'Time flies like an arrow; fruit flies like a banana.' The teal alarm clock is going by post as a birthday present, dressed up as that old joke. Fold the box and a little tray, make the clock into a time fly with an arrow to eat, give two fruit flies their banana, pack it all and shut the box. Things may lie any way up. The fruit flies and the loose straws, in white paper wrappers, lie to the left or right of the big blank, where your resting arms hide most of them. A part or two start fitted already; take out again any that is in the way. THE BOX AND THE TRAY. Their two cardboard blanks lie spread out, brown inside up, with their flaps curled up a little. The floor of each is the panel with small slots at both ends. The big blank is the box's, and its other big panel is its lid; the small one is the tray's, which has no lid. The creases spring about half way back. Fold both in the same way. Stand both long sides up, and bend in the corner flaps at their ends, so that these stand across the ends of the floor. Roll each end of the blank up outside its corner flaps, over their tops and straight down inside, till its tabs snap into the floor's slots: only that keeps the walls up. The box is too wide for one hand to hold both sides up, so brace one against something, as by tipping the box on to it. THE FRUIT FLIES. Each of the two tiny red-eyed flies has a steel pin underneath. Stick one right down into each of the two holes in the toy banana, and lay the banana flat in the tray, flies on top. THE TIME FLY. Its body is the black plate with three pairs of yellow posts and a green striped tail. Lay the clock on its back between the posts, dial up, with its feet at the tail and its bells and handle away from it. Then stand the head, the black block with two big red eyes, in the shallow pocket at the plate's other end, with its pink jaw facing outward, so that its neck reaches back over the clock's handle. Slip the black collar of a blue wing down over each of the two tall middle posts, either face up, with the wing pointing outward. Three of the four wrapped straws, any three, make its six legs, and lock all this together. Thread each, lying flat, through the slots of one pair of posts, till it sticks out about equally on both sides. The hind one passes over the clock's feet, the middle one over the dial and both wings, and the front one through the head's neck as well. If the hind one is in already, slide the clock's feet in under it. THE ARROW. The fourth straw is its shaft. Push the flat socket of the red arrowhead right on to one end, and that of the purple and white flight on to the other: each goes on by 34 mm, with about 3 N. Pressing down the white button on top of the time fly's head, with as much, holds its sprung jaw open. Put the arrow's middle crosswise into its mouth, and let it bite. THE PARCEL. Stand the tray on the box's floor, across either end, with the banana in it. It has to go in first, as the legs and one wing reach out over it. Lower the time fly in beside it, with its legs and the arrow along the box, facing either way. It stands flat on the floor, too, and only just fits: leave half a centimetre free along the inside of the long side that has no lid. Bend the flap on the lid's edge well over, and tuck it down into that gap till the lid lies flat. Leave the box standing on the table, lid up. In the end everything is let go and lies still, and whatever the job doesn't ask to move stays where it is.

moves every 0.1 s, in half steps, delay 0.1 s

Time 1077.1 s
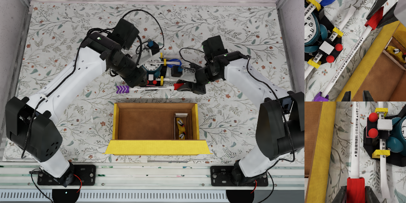C572 R525701332435576498498501600026 L495682330548588497557467424013

R490502503 L513518550469454492500
R490502503 L514520548471456493500
R490502503 L513516539477468493500
R490502503 L516518532483478494495
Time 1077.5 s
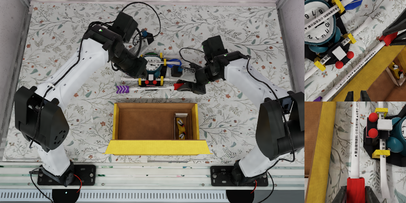C572 R525701332435576498498501600026 L495685336549587497571457444008

R491502501 L516518525488484493495
R494502500 L517520523491488495500
R497504497 L515520523494490493500
R499504497 L514520525496492494500
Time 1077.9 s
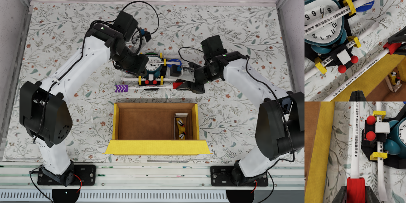C572 R524701333434575499498499600026 L495688338550587496576454454000

R498504495 L514520525496492494500
R500504496 L513526522496492494500
R500504496 L514526520495494496500
R498504495 L511520517496496494500
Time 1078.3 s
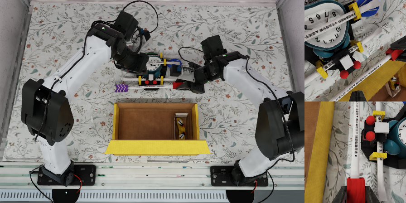C572 R524701333434575500498499600026 L495690340550586496578453458000

R498504495 L510520512495498496500
R500504496 L509516510
R500504496 L510514508
R500504496 L510514508
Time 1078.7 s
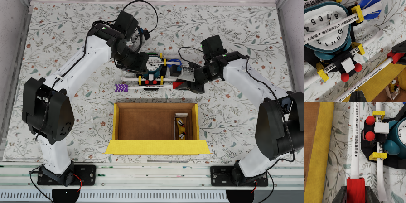C572 R524701333434575500498499600026 L496691341551586497578452460000

R500504496 L510514508
R500504496 L510514508
R500502496 L508510507
R500502496 L506502507
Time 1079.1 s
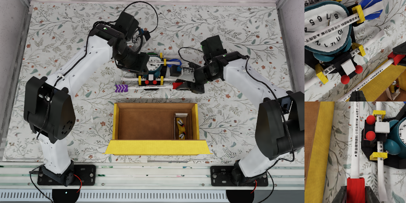C572 R524701333434575499498499600026 L496692342551586496578451461000

L504494506
L504492506
L502492505
L502492505
L502492505
L502492505
L502492505
L502494505
L503494503
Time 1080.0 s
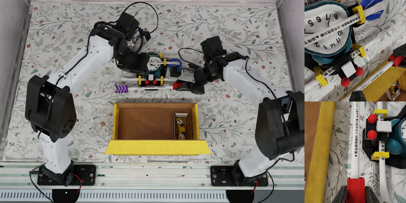C572 R524702332434575499498500600026 L497693342552585495578451461000

L501494503
L501494503
L501494503
L501494503
R499508502501502503500 L507510503
R499516504 L512528502
R498520506501504503500 L516544502
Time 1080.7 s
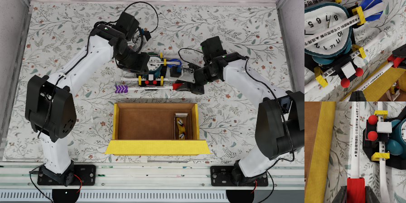C572 R524702332434575499498500600026 L497693343552585496578451461000

R496518509 L515556495
R496516509 L511552493
R496516509 L511544493
R499516508 L511534493
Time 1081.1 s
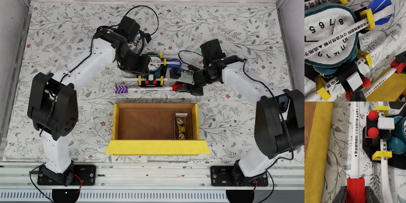C572 R523705332433574500499500600026 L498699344553585497578450461000

R500514506 L510530491
R500510504 L506532489
R499504502 L504534489
L505530487
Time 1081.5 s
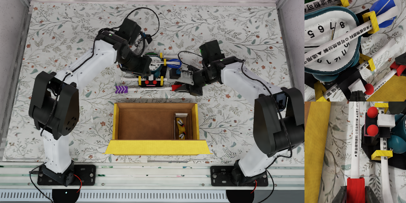C572 R523707333433574500499499600026 L498701344553585498577450461000

L505530487
L505532487
L503532486
L502530484496504505500
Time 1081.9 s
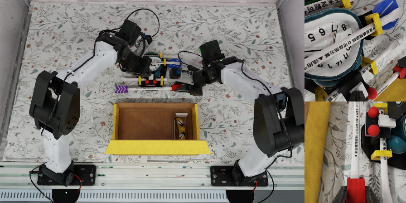C572 R523707333433574500499499600026 L499703345554584499577450460000

L501528481494504504500
L500528478493502506500
L500528478493502506500
L500528478493502506500
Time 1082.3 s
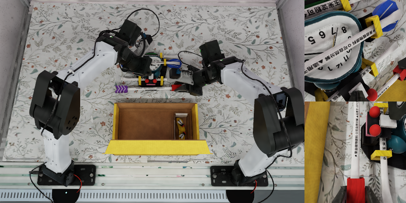C572 R523707333433574500499499600026 L499703346554584499577450460000

L500528478493504506500
L500526478493504506500
L500526478493502506500
L500526478493502506500
L500526478493502506500
L500526478493502506500
L500526478493504506500
L499522480493502506500
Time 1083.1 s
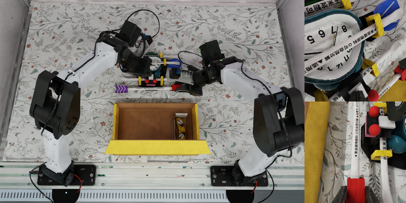C572 R523707333433574500500499600026 L499704345554584499577450460000

L497520484494502504500
L497520484494502504500
L497520484494502504500
L497520484494502504500
L497520484494502504500
L499518487494502504500
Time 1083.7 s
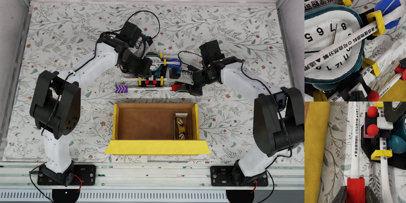C572 R523707333433574500500499600026 L499705344554584498577450460000

L497514490496502505500
L497510492
L497506492
L497506492
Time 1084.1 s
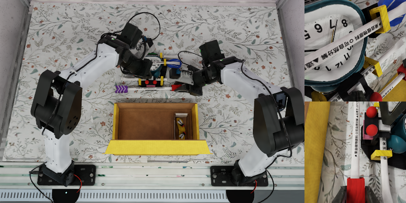C572 R523707333433574500500499600026 L499706344554584497577450460000

L497506492
L497504492
L497506492
L497506492
L497506492
L497504492
L497504492
L496504494
L496504494
L496504494
R500502504 L496504494
R503504510500502500500 L496504494
R501504509 L495504496
R501500509 L495504496
R501496509 L494504498
R501496509 L494504498
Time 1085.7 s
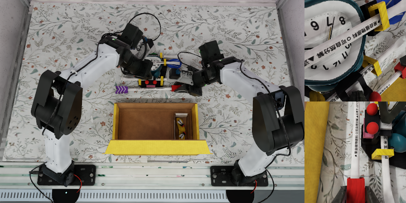C572 R523708333433574499500500600026 L500706343553585497577450460000

R501496509 L494504498
R501496509 L494504498
R501496509 L494504498
R501494509 L494504498
R501494509 L496504499
R501494509 L496504500
R501494509 L496504500
R501494509 L496502500
R502494507
R502494507
R500496506
R500494506
R500496506
R500496504
R500496504
R500496504
R500496504
R500496504
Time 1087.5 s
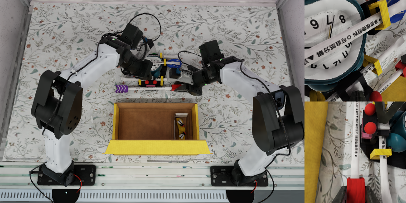C572 R523708334433574500500500600026 L499706343553585496577450460000

R500496504
hold
hold
hold
hold
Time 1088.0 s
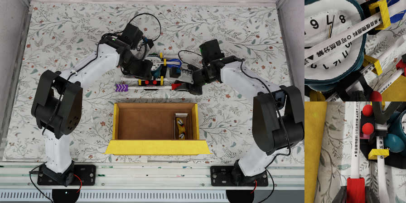C572 R523708334433574501500499600026 L499706343553585496577450460000

hold
R500500504503500499500
R500500511504498500500
R501500515508498501500
R501502520511498500500
R501502520511496500500
R499502521513496501500
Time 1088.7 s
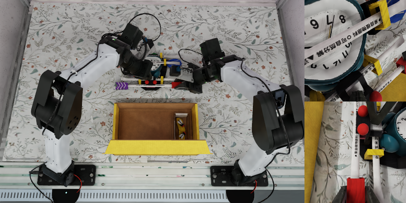C572 R523707336432574502501498600026 L499706343553585496577450460000

R500502517511496500500
R500500511509496499500
R502500507507496498500
R500502506504498500500
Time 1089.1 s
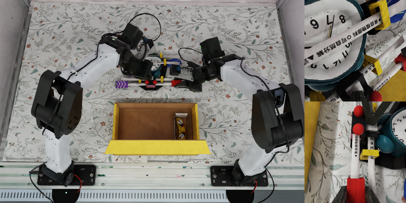C572 R523707338432573503500495600026 L499706343553585496577450460000

R500500504
R500502504
R500500504
R500500504
R500500504
R500500504
R500500504
R500502504
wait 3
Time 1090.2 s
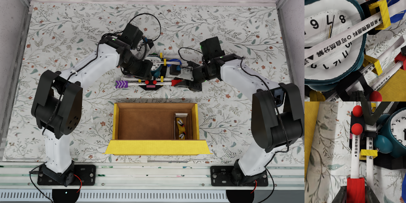C572 R523707338432573504499494600026 L499706343553585496577450460000

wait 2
R500498500
hold
R500496500 L500494500
R500494500 L500486500
R501494498 L498488499
R501494498 L499482502
R501494498 L500476500
R500494500 L500474500
R501494498 L501470503
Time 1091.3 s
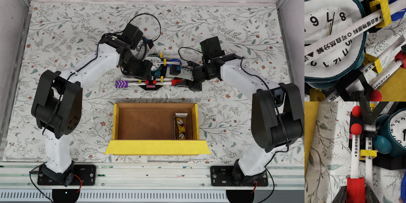C572 R523707339432573504499493600026 L499706342552585495577450460000

R501496498 L502466505
R501496498 L502466505
R501496498 L504468506
R501496498 L506470507506500496500
